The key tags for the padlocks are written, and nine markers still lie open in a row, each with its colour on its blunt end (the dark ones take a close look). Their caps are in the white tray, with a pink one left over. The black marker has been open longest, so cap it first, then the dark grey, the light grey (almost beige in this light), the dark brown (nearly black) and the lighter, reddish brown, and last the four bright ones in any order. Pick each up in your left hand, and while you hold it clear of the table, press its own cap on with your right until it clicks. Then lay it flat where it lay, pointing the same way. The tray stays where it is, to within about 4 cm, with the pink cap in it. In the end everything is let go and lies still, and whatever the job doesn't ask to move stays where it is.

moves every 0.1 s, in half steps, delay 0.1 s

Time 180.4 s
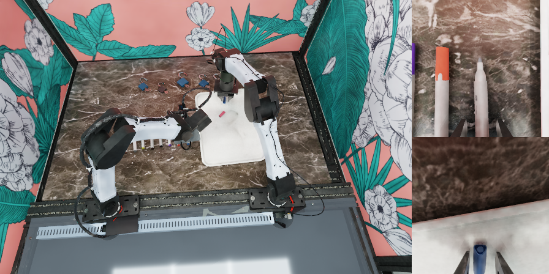C562 R522717412501600499599499488025 L477717369490586550598500519029

R500502496
R500502496
R500502496
R499502497498500499475 L498502499499500502471
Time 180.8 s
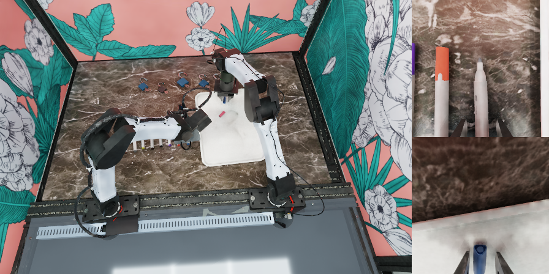C562 R522717412501600499599499488025 L477717369490586550598500519029

R499500497498500499475 L498502499499500502471
R499500497498500499490 L499502497499500502489
R499500497498500499490 L499502497499500502489
R499484497498500499490 L499486497499500502489
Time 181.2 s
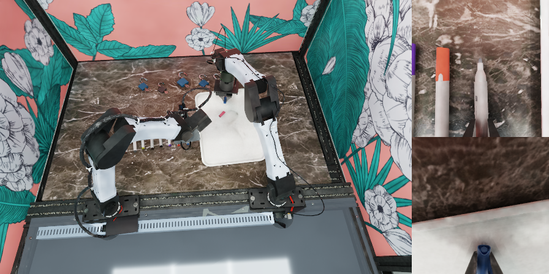C562 R521717412501600499599499488011 L477717369490586550598500519011

R499468497 L498470499
R499450502 L498452499
R498440503 L498436499
R492444495509510508490 L504432500495510490490
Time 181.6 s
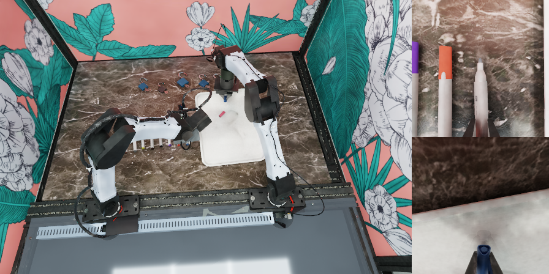C562 R521711412501600500599499488011 L476716368488587548598503519011

R486452484514518516490 L506432502491522477490
R471450472520526525490 L504434500488532471490
R448424485533532533490 L502444497486538467490
R424418492540534541490 L507452493487542465490
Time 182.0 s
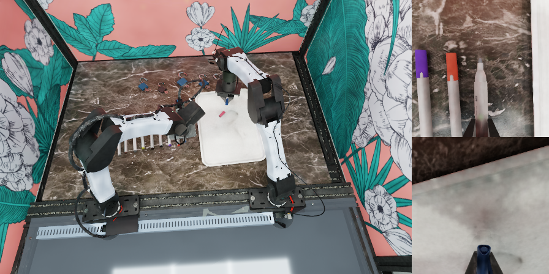C562 R522710404498600500598501478011 L474710368501591542599494510011

R414426489541536543490 L513454492488546464490
R411440483537536546490 L514452490490548460490
R409446482534538546490 L517448489492548457490
R409446486533538548490 L513446487495548456490
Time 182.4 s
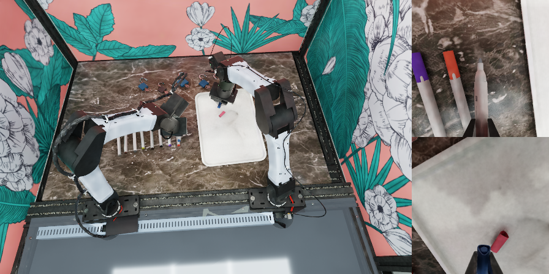C562 R512706395486598514592518465011 L472708367522593530598479494011

R406444487534538551490 L513446487496548455490
R408444488533538552490 L512446489499548454490
R412444488532536554490 L512446489500548452490
R429444506528528545490 L517450489503538462490
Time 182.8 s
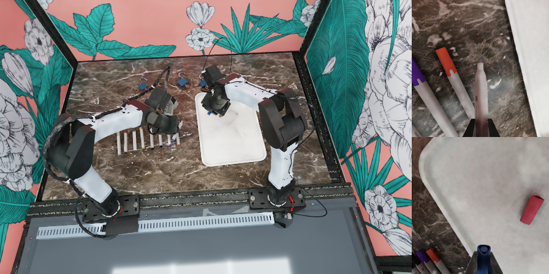C562 R501705386473593526581536454011 L469706366542589519590461479011

R436446511526526545490 L518450488505536463490
R440446516527524543490 L515450488506534466490
R445450507523524541490 L512452489506534466490
R452446514522518533490 L510458492505524474490
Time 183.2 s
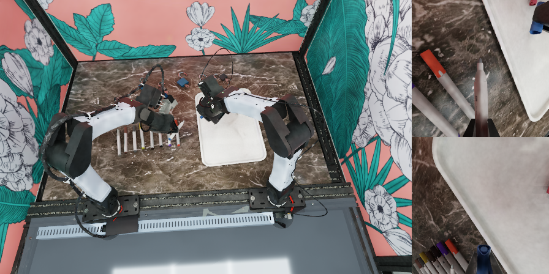C562 R495706381465587533570548448011 L469704366556582512580449468011

R456444519523516534490 L514462490502524475490
R463446521524516532490 L514464493502522475490
R464452515523514531490 L514466497500522474490
R463448517521514530490 L513466501501520477490
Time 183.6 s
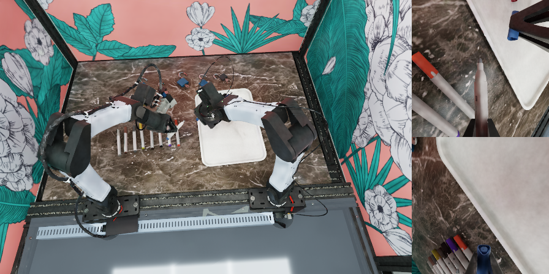C562 R492706380460583539563556445011 L468703364563577506573443462011

R462446518521514530490 L517464504502520475490
R467444522520510527490 L518460505504516479490
R473444523518508524490 L522462507502522471490
R478444526519506519490 L524462511502528463490
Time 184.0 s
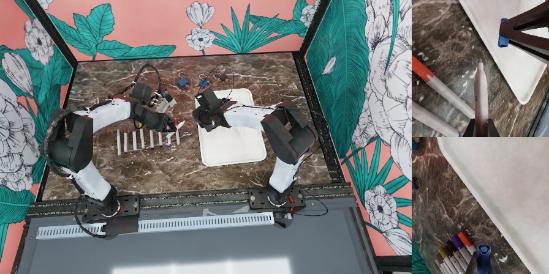C562 R489706379457580542557560444011 L469702365569573501566438458011

R479446525517504518490 L522464510502524468490
R481448521516502515490 L518464502502518475490
R483450520515502514490 L518458495505512482490
R484456518513502513490 L517460499505508484490
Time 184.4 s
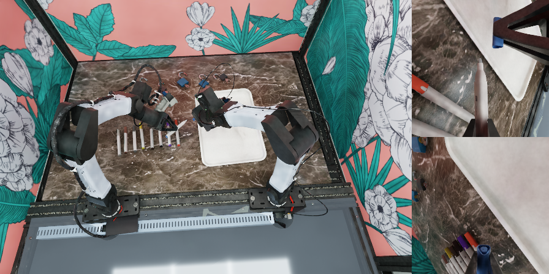C562 R488703380455577545554564445011 L469703366574567494557432454011

R489470514511502509490 L516462501504506486490
R492486509507500504490 L515464503503506488490
R495494504 L512468503504504491490
L509476501503502492490
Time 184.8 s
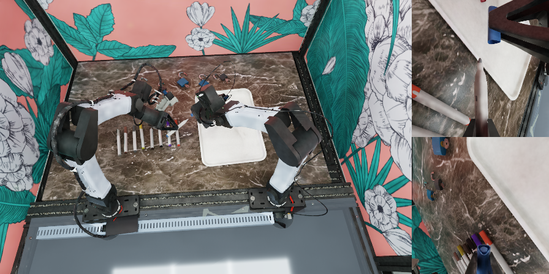C562 R487699382452573549551569448011 L471700366577563494553430452011

L504486498
L501490498
L498494499
L498494499
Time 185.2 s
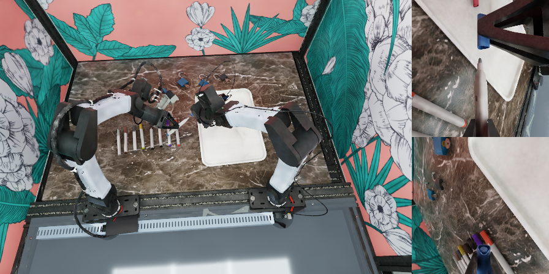C562 R487699382452573549551569448011 L471698366578562493552429452011

L500498500
hold
L498504499
L497504501
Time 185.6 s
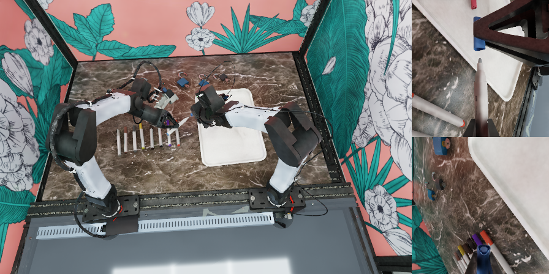C562 R487699382452573549551569448011 L471697366579562494551429451011

L498504499
L498504499
L500504500
L498504499
L498504499
L498504499
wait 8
R491502492
R482502484
R479502481
R484502485
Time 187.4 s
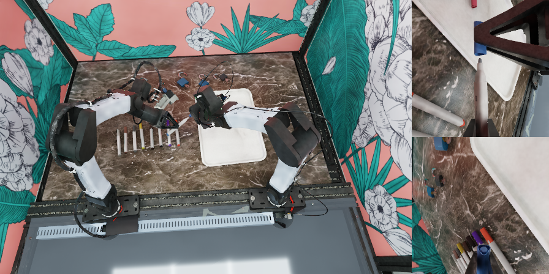C562 R484699380451573549553569450011 L471698366578562493551429452011

R490502489497506501490
R492504490497506501490
R484504485496502502490 L501498506503500499490
R476502478494500506490 L503496509506500499490
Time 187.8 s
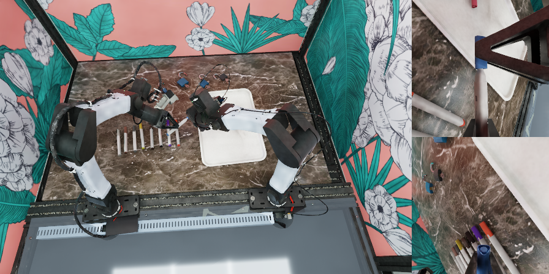C562 R483699378453573549553568449011 L471698366578562493552429452011

R466502468493494507490 L507492514509502497490
R458500458491490511490 L509488520512502496490
R458500458491488511490 L510484528516500494490
R460500459488486511490 L512482534519500493490
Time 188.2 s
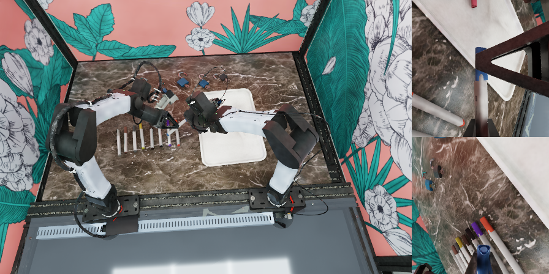C562 R481699376453573550552568449011 L471698366579562493551429452011

R462502463488486511490 L513482532519500493490
R462502463488484511490 L511482531519500493490
R462502463488484511490 L510482533519500493490
R462500463490484512490 L510482533519500493490
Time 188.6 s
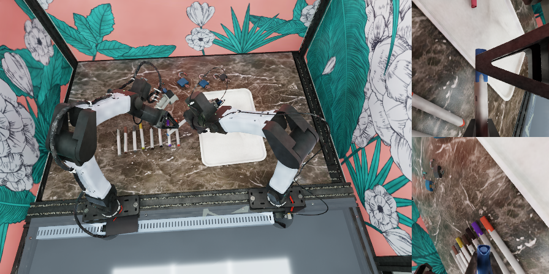C562 R481699376453573550552568449011 L471698366579562493551429452011

R469502470492488509490 L509486527515500495490
R475502479493490507490 L507490522512500496490
R481502485494492506490 L505492518508500498490
R484502487494494506490 L503494514508500498490
R488502492497496505490 L502496511506500499490
R491502496497498505490 L502498508504500500490
R496502500498500503490 L500500504502500501490
R500502504 L498502503
R500502504
R498502503
R498502503
R498502503
R498502503
R498502503
R498502503
R498502503
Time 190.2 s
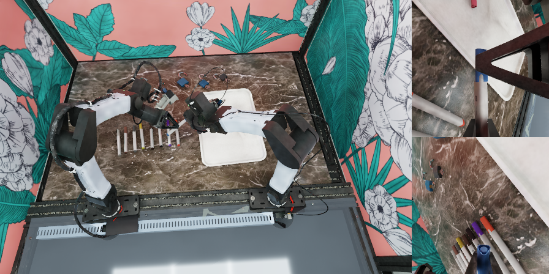C562 R481699376453573550552568448011 L471698366579562493551429452011

hold
hold
hold
hold
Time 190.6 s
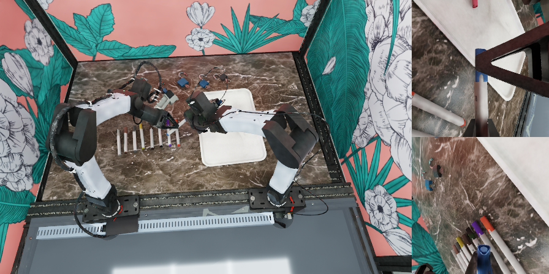C562 R480699376452573549551568448011 L471698366578562494552430452011

hold
R500500500500502500516
R500500500501502498516
R502500501501502498513
R505502503
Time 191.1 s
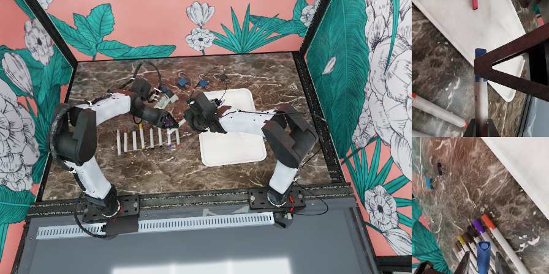C562 R479699376451572548550569448025 L471698367578562495552430450011

R506504502 L500500496
R506504502 L500500496
R510500499 L500500496
R512496496 L500500496
R528480490 L493500488
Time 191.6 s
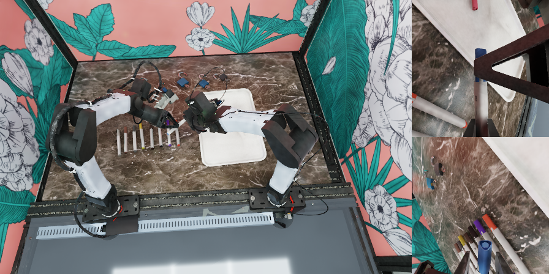C562 R480699376451572549550569448025 L471698367578562495552430450011

R543466485 L485500483
R564448494 L482502476497490512490
R580442502 L480502473498480522490
R570470502 L483498479499480523490
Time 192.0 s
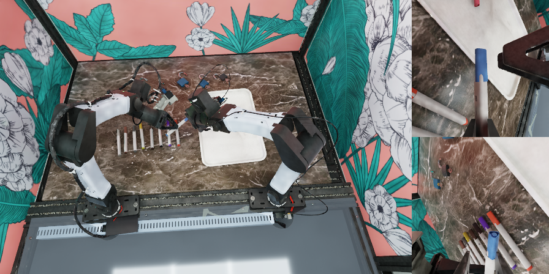C562 R485690376451570551548571449025 L469699364576565495556431453011

R573488497495494492500 L494498494504478524490
R578496498494492491500 L502510501504476527490
R583490497494492494500 L503518499503474528490
R592488502496492495500 L504516505504470527490
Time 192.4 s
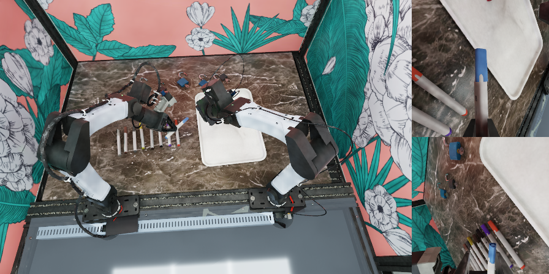C562 R496686380452571552548570447025 L470699362568573502567439457011

R591496499496490495500 L505510515507468526490
R592504498494490494500 L505510518509468527490
R564510489493488496500 L501506517509474520490
R559512486495486497500 L501504520510472521490
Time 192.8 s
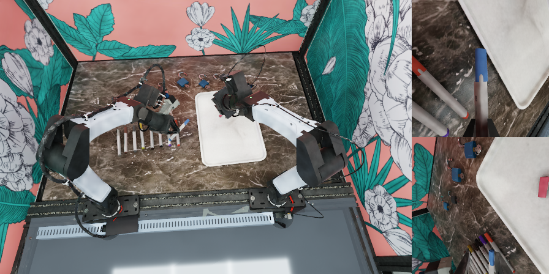C562 R511684385454571553547570446025 L472701362558581509578448464011

R566514490495486497500 L502504523512470522490
R575514491497488498500 L507502522514468523490
R585516498497490498500 L511502526517464525490
R578520493496488500500 L512504534519458529490
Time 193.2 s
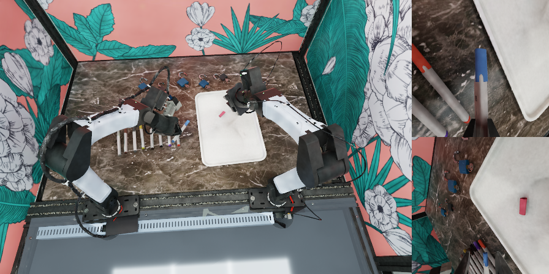C562 R522685388455572553548569446025 L473704362546587515587459472011

R549518487497486501500 L508498536517464521490
R521516478497486501500 L507502540519460522490
R499516473496486500500 L506510542520456527490
R494512472494488501500 L511516538523454531490
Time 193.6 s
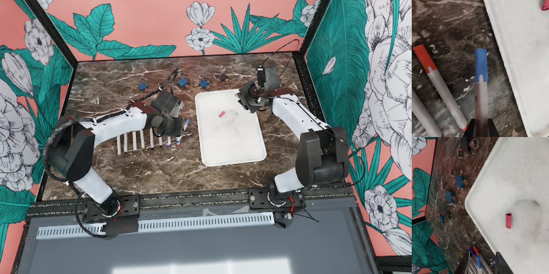C562 R530685390454572553548570447025 L476705364532591526594471483011

R495512475494490501500 L510516535524452532490
R496512476494492501500 L497516534526448534490
R499510480496494500500 L488514533528446535490
R500504486 L483514527529446533490
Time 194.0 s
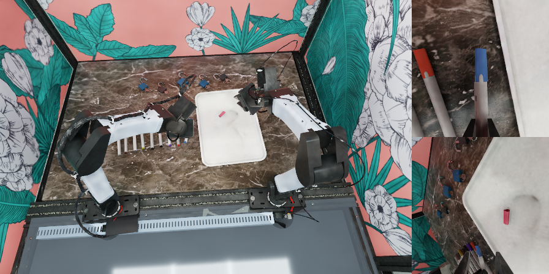C562 R529687388452573549550568447025 L480709366513592537599487497011

R502498494 L478512524530446534490
R501496498 L472514525529452526490
L468516527527460517490
L468516524521470511490
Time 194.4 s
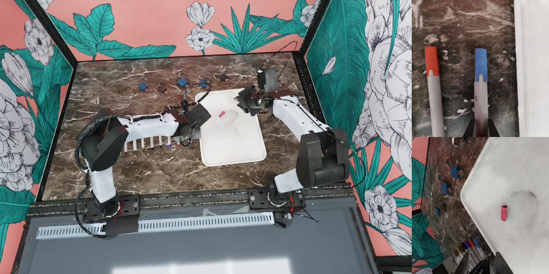C562 R529686387452573549551569448025 L480714368495589546599498515011

L475516520519480508490
L480516513515486507490
L480516509513490506490
L481512507510492507490
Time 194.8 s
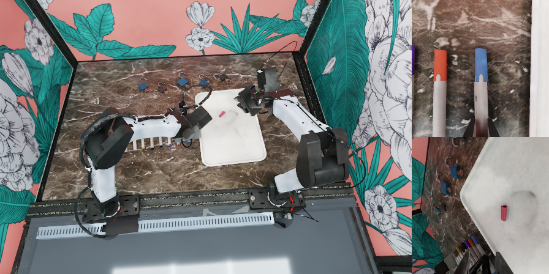C562 R529686387452573549551569448025 L479715369492587548598498520011

L483508508510492507490
L483506508510492507514
L482506505509492508514
L482504505509492508511
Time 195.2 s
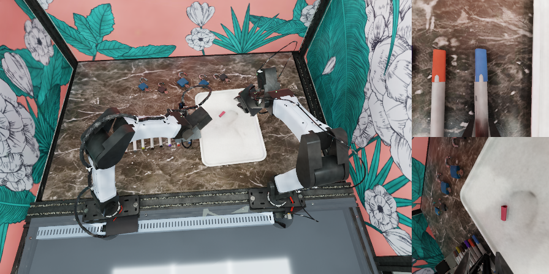C562 R529686387452573549551569448025 L479716370492587549598497521018

L481506504509492508500
L483506504507494507500
L490502501504496505500
L496496502
